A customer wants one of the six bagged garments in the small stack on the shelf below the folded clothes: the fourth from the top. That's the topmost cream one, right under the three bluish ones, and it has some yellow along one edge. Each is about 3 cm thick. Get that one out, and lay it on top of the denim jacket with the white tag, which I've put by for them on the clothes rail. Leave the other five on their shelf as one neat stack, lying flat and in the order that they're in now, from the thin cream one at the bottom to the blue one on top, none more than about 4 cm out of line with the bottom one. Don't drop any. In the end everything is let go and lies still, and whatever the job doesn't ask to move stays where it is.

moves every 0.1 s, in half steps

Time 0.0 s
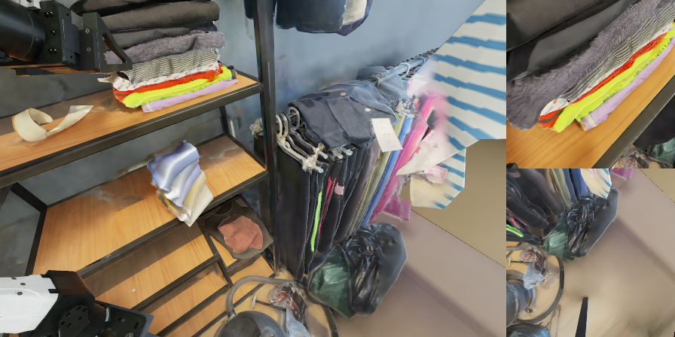C542 R633544298511588547598499479094 L439518340514557581598502481094

R474510503508488493460 L513504490500506500460
R448518506516478488460 L527510478499512498460
R428520506526468481472 L536514470499518498460
R428504511536466475491 L537510463500518496460
R435496519540466473495 L536506459501518493461
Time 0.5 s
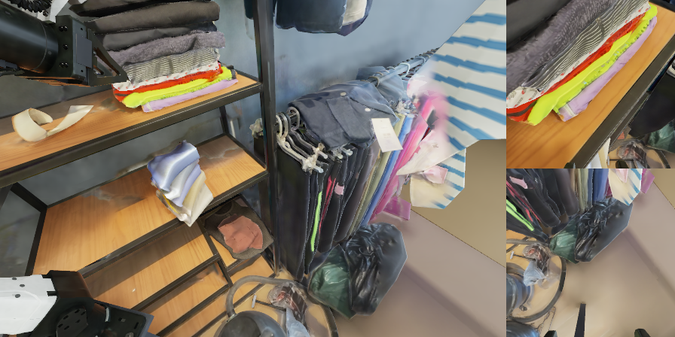C542 R619552296505584554600496498047 L445522336521560578596503472017

R439498526540468473500 L539508455502518492481
R441502529540468473500 L538512453500520491500
R442502528542470472500 L537514456501518490500
R442498528543472471500 L536512459501514490500
R442492531544472473500 L538516458500514488500
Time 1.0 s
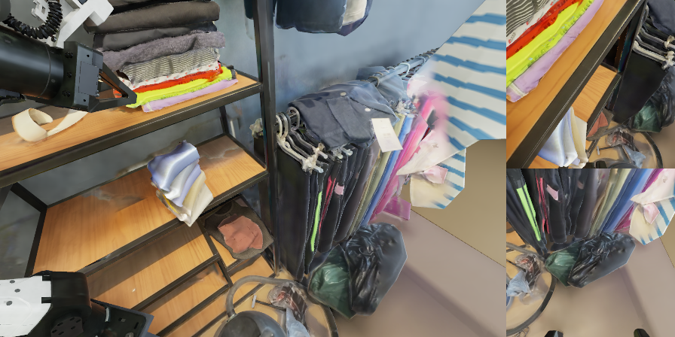C542 R602559297498574568595481523046 L453528325534562571590501456002

R443490532545472474500 L533516461500512488500
R443490532546474476500 L529518465500508488500
R441490529546474476500 L524520466499504489500
R438486528547472478500 L522522469499502489500
R437484531548474480500 L518526471500500491500
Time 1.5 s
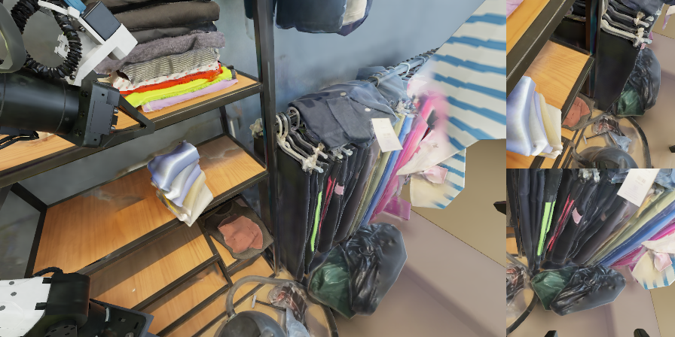C542 R587566299488562578583463542046 L460536316541566563585497447002

R437482531549474481500 L517528472500498491500
R433480528547472482500 L513530474500496491500
R432478529548472484500 L510534481500492491500
R429476529548472484500 L506536483498488492500
R426480528548470484500 L506538483498488492500
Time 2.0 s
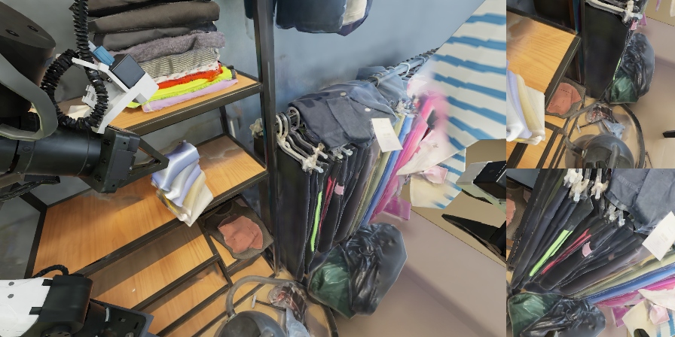C542 R572571301474548584565445552046 L463547309542570557583495445002

R423482527547470485500 L502538487500484491500
R423484527547470485500 L498542492500482491500
R419482527548468487500 L494542497501478493500
R415478525547468490500 L494542497501478493500
R411472525548466491500 L491542500502474492500
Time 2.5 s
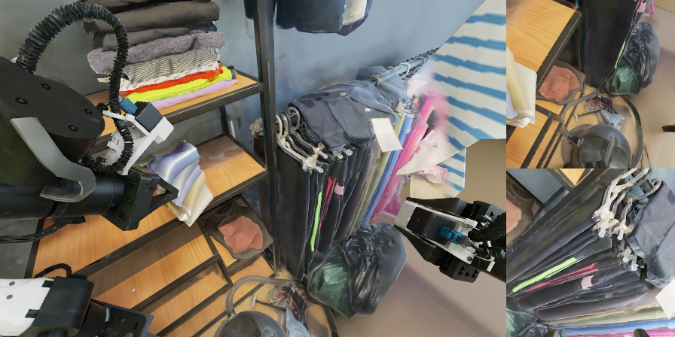C542 R557578304461539583543428554046 L463560304537574556587495450002

R404472522547464494500 L484542504505472493500
R429466517538472499500 L485524511507476492500
R426466515538472502500 L484520512507476492500
R419466516539470501500 L484522512507476492500
R425476513532472500500 L484522509508478493500
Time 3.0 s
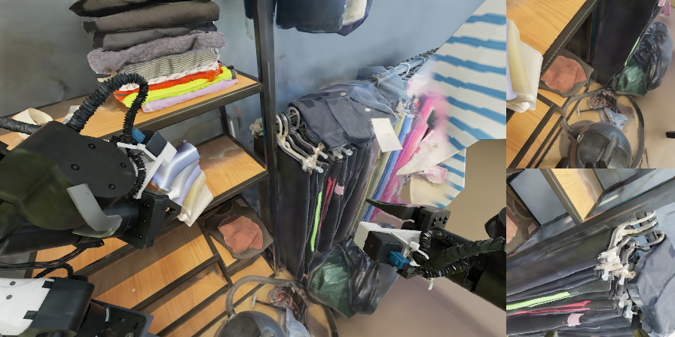C542 R543583307449531580526417549046 L461569304530575559592495460002

R418474514534472499500 L483522510508478493500
R411460518539470503500 L481520515509476492500
R411458521537472504500 L479518516510476494500
R405456524537472504500 L477518516510478494500
R402452526538472506500 L478516515512478493500
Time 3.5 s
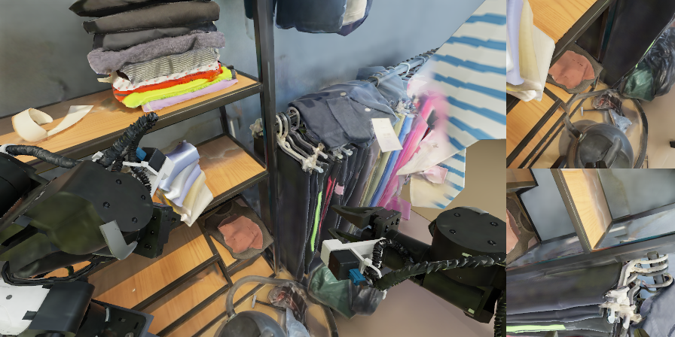C542 R530587309438527574512410542046 L458576304524575562595495470002

R397458526537470504500 L477520516511478496500
R399468525534472504500 L477516516513478495500
R399470525532472505500 L476512518513478495500
R397472526532472505500 L474512519513478495500
R422468517527480508500 L479504516513482495500
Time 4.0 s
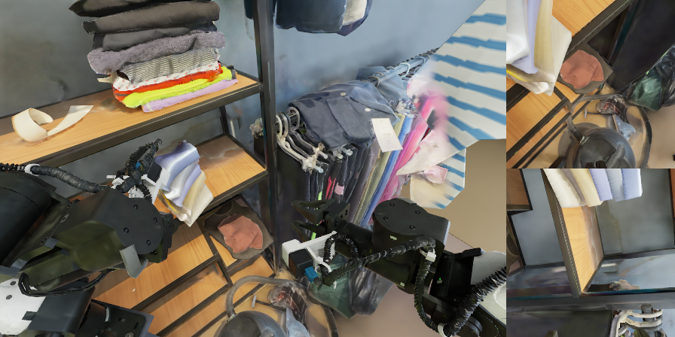C542 R512589315428520567503405531046 L455582305518573566598494480002

R425472517526482506500 L478506517514482497500
R419476518526482506500 L478506517514482497500
R406482528526480506500 L473512517515480498500
R427484518521484504500 L477506516513484499500
R429484517519484505500 L477504516515484498500
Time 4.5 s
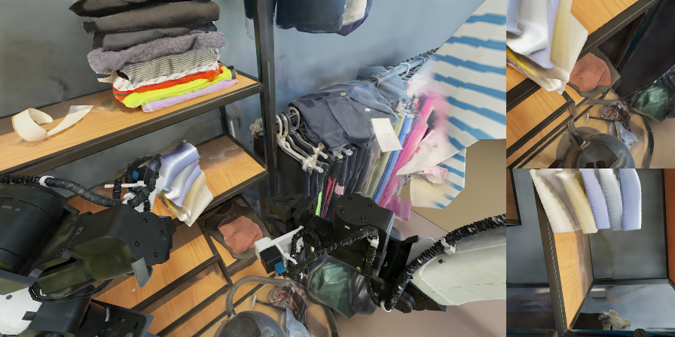C542 R499591320422514561499402521046 L452585306513572569599493489002

R422484521519484505500 L475504517515484498500
R407490530522484506500 L470508517515482498500
R430496519516486505500 L475504517515486498500
R434502517515488503500 L475502517515486498500
R428504520514486501500 L473502517517484497500
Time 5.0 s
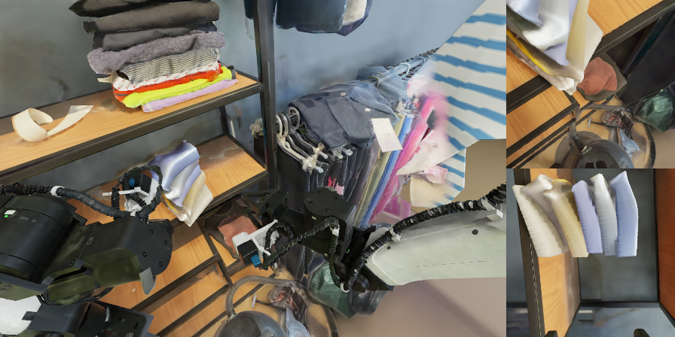C542 R486591325418507557500401512046 L449589307509570571600492496002

R415504528515486503500 L470502517517482497500
R432510518512488500500 L475500517515484498500
R441518510508490498500 L477496516515488498500
R448522509506490494500 L477496516515488498500
R447520512505490497500 L477496516516490500500
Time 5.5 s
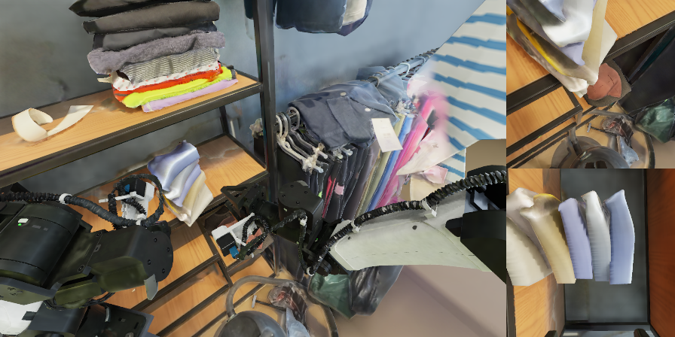C542 R474590330415501553501400504046 L446591308505568573599490502002

R455520509504492495500 L478492515516490500500
R462522506502492496500 L480490514514492501500
R470522501502494495500 L482488513513492499500
R472520500502494496500 L480492514514494501500
R472520500502494496500 L477492513514492501500
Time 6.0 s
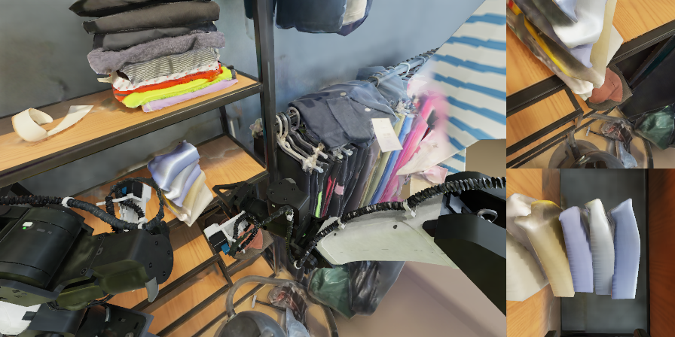C542 R469591333414500551501400502046 L445592308504566575599488506002

R471518502501494497500 L477494513514492501500
R471518502501494497500 L477492513514490501500
R473518501501494497500 L477492513514490501500
R478518498 L480490514514492501500
R484520495 L482490513513496502500
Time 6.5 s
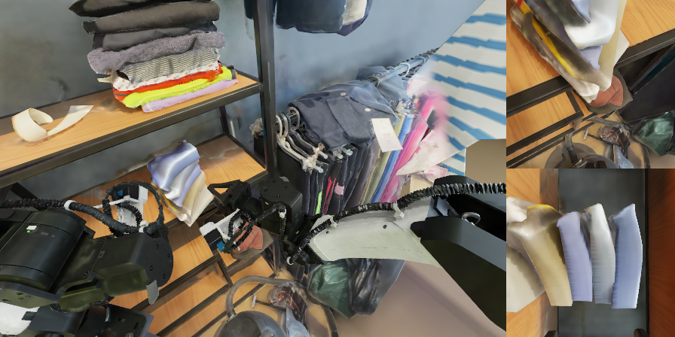C542 R466592334413500549500400500046 L444593309502565576599486509002

R485520494 L484490512512496505500
R485516494 L485488511512498505500
R488516495 L487488510512498505500
R488514495 L485488511512498505500
R491514496 L486490508509498504500
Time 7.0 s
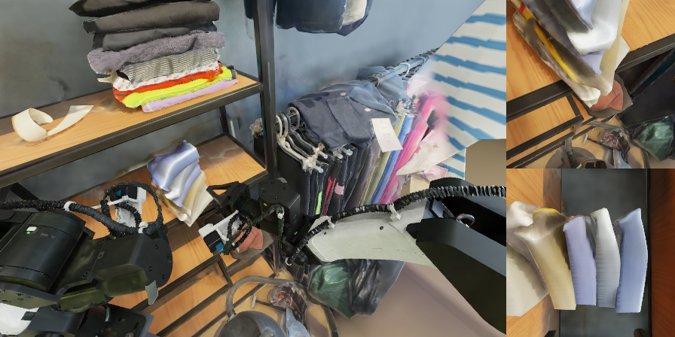C542 R465593334412500548500400501046 L443592310502563578599486509002

R494510497 L488492507506498503500
R497502499 L490496503505498504500
L491500500
R501496502 L493502499
L495504498
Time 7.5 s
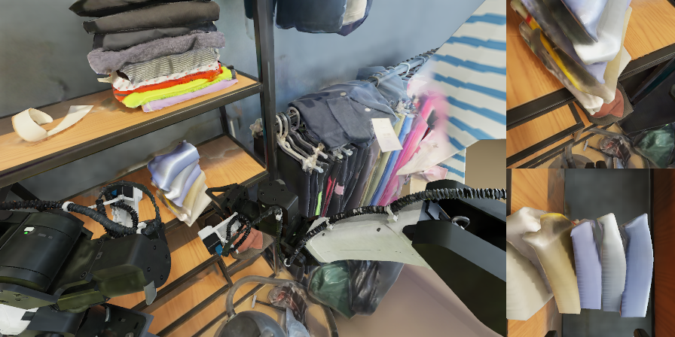C542 R464594333412501548499400501046 L442591311501560580598486510002

L496504498
L499504498
hold
hold
hold
R493498508 L485504511
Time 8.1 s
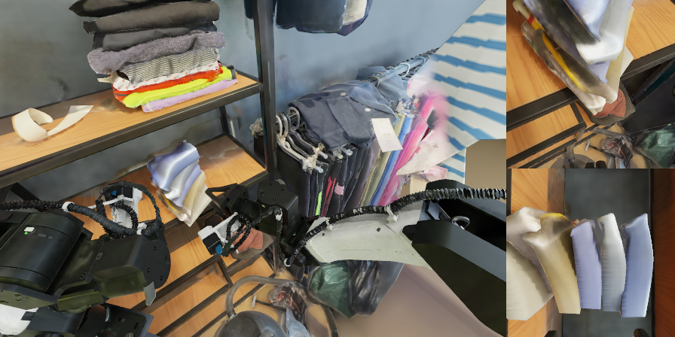C542 R464594333412501548499400501046 L442591310500560580599487510002

R488500519 L467506523501498497500
R481502527 L455508535
R481510531 L460504539502502492500
R479518535 L471506537502506492500
R478522538497500495500 L482506538503512494500
